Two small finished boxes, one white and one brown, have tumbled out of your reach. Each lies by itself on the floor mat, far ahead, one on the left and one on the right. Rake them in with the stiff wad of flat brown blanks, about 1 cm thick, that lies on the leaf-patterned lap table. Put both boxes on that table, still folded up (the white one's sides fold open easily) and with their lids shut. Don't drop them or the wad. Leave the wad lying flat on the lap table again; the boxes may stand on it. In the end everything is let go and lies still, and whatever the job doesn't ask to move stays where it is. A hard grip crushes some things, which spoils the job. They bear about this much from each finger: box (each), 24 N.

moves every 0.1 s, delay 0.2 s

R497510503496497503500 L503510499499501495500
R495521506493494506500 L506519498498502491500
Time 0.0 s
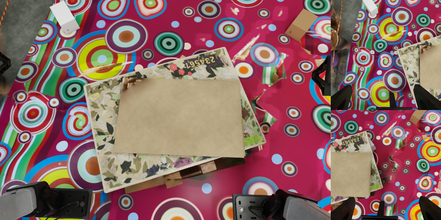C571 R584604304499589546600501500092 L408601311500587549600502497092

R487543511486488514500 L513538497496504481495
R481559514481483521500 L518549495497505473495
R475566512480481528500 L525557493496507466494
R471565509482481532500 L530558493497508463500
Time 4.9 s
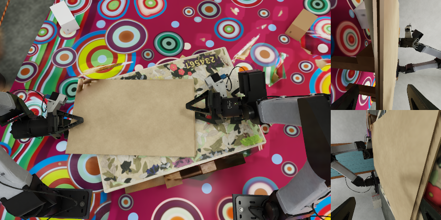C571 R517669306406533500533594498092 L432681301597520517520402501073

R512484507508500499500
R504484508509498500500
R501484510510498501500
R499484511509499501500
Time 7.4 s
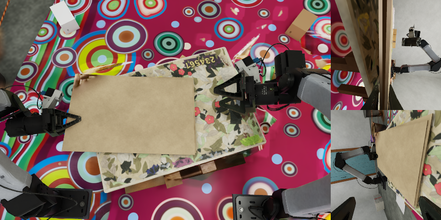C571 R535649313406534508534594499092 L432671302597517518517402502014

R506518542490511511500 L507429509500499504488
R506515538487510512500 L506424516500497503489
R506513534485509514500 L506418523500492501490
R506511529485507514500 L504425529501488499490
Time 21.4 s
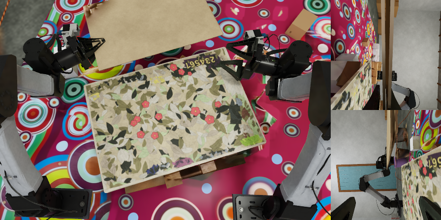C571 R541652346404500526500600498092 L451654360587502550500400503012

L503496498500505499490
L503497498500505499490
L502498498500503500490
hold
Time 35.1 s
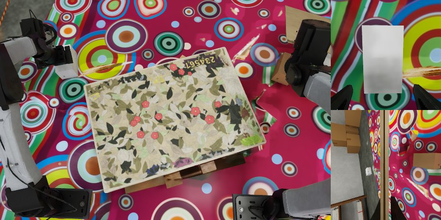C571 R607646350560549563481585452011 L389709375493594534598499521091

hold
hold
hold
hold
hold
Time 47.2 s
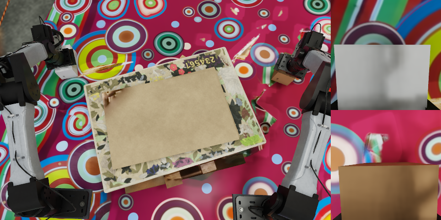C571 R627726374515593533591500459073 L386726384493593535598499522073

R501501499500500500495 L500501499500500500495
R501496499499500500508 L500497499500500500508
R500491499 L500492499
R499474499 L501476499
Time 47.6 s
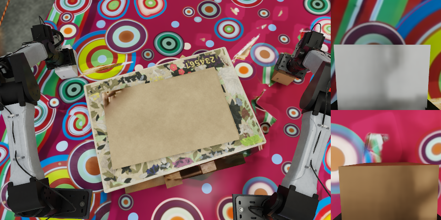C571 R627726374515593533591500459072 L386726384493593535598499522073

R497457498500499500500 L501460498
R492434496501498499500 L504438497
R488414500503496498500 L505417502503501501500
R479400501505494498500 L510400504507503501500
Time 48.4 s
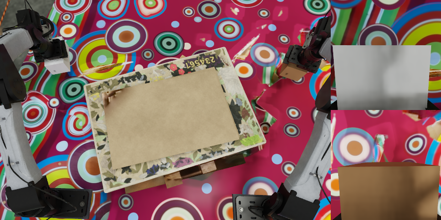C571 R623699367513594531593499462072 L388701378494595532598500521073

R434436473502486500500 L552431468503513500500
R432440470503485500500 L555436464503514500500
R431444468503485500500 L556440461504514499500
R429451465502484501500 L558447458504515499500
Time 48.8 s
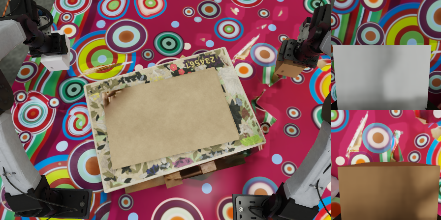C571 R606680360510594532597498475072 L400681369496595532599500510073

R427457463502484501500 L559453454503515499500
R426465460502483501500 L561461451503516499500
R426470458502484501500 L562466450503516499500
R426477457502484501500 L562473448503516498500
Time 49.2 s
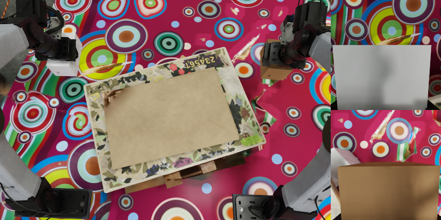C571 R585667349505594534600498492072 L417668355501594533600501495073

R427483455502485502500 L561478447502515498500
R428490454501486502500 L560485445502514498500
R429494454501487502500 L559489445502514498500
R431498455501488501500 L557494445502513498500
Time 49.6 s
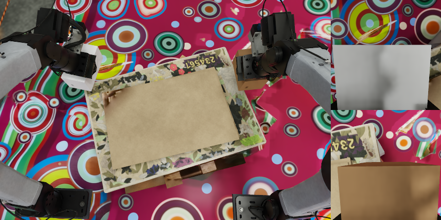C571 R560661337497594535599499513072 L437661339508594533597501476073

R434500455502488501500 L556496447502512498500
R444501461503491501500 L554499448503511498500
R453501465503493501500 L552502448503510499500
R469499475503497501500 L544502454503507499500
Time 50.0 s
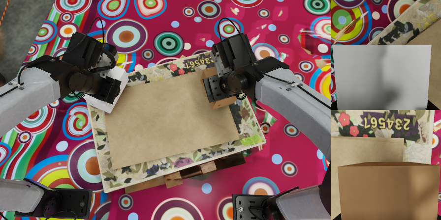C571 R536663323489594532595500532072 L457662321515594530590499457073

R480498481503499500500 L537502460503505499500
R491495489503501500500 L524500472503502498500
R497495492502502500500 L515497480503500498500
R500495494502502501500 L506495489503498498500
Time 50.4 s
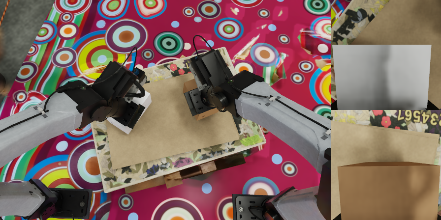C571 R525665316487594531592500540072 L473665307518594527584500445073

R500495494502502501500 L502493494503498498500
R500495494 L500493496503498498500
R500495494 L500493496503498498500
R499494495 L499493496503498498500
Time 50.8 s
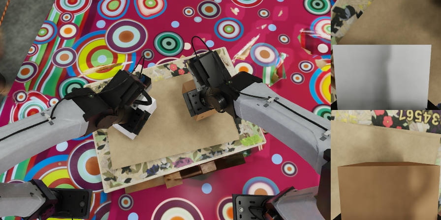C571 R525665316487594531592500539072 L475666304519594527583500444073

R499495497 L500493496503499498500
R500497499 L500494497
L500497499
hold
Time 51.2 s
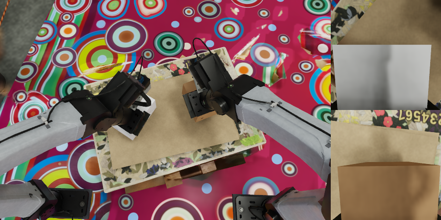C571 R524664314486593533593500538072 L475664303519594529584500445073

hold
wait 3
R500503499 L500502500
R500505499 L500505500
R500511499 L500511499
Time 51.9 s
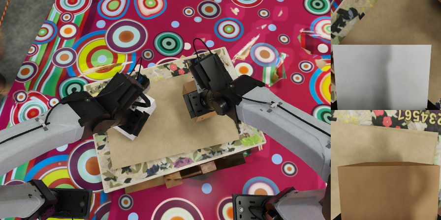C571 R525664314487593533593500538072 L475664303520593530584500446073

R500515500 L500516499
R500519499 L499519498
R501522498 L498522498498500502500
R501521498497500498500 L497522498497500503500
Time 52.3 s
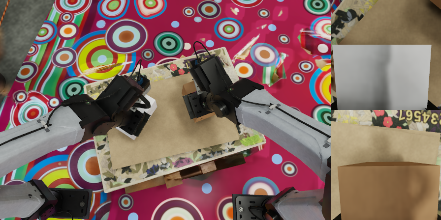C571 R524666315485592535593500538072 L476666303522592532584499446073

R502521497497500497500 L497520497496500503500
R502516497497500497500 L498515498497500503500
R502513498497500498500 L498511498497500502500
R502511498497500498520 L498510498498500502519
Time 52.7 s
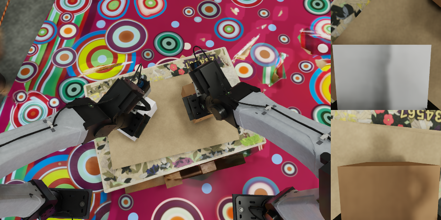C571 R524669315485592536593500538072 L476670303522592532584499446073

R502511498497500498520 L498510498498500502519
R502511498497500498510 L498509498497500502510
R502511498497500498500 L498508498497500502500
R502509499 L498507499498500502500
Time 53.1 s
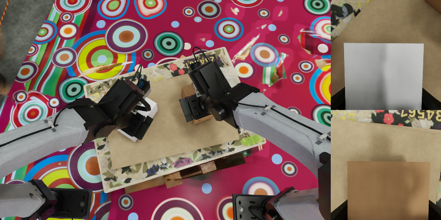C571 R524669315485592536593500538091 L476670303522592532584499446091

R501506499 L499505499
R501498498 L499498498
R502492497 L498492497
R503481494 L496481494
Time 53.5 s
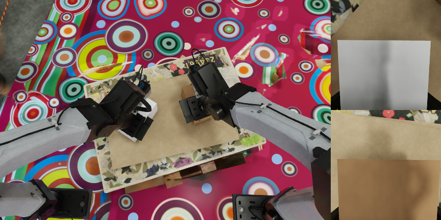C571 R524671314487593534593499538091 L475672303520593530584500446091

R503470491 L497468494
R501455494503500502500 L501454497504500496500
R497445499505500504500 L505446501505500495500
R493441506507501505500 L508444505506500494500
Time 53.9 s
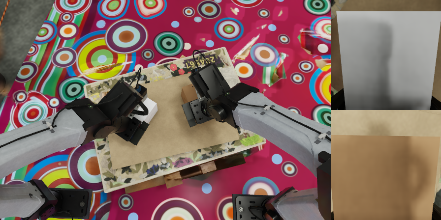C571 R527670309490595528592498538091 L471670298515596525584501445091

R491441509507501505500 L508445506506499494500
R492451509507500504500 L508454507505499495500
R493459509506500504500 L508463507505500495500
R494470507506500504500 L507474506505500496500
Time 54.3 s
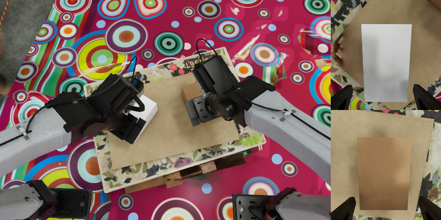C571 R528658308490595529592498538091 L471657297516595526584501446091

R494475507505500504500 L505480505504500497500
R495478506505500504500 L505482505504500497500
R495478506505500504500 L505482505504500496500
R495478506505500504500 L505483505504500496500
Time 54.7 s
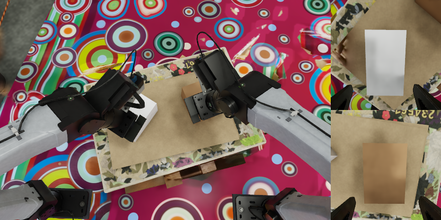C571 R527654308490595529592498538091 L472654298517595527584500446091

R495478506505500504500 L505483505504500496500
R496482505504500503500 L504485504504500497500
R497489503 L502491502502500498500
R499497501 L501496501
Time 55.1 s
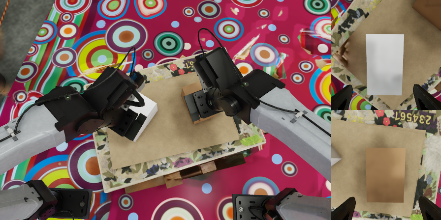C571 R527651310488594532593499538091 L472651299519594529584500446091

hold
hold
hold
hold
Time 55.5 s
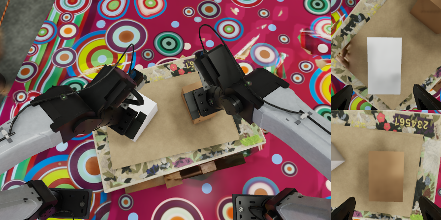C571 R526649310487593534593499538091 L473649299520593530584500446091

hold
hold
hold
hold
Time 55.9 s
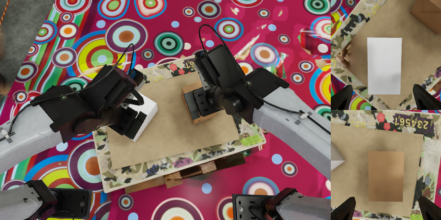C571 R526649310487593534593499538091 L473649299520593530584500446091

hold
hold
hold
hold
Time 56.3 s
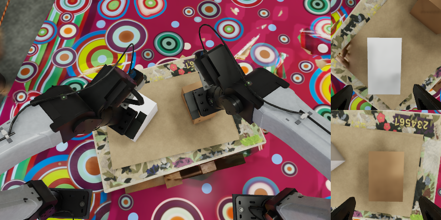C571 R526649310487593534593499538091 L473649299520593530584500446091

hold
hold
hold
hold
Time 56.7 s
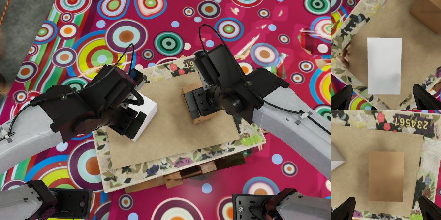C571 R526649310487593534593499538091 L473649299520593530584500446091

done
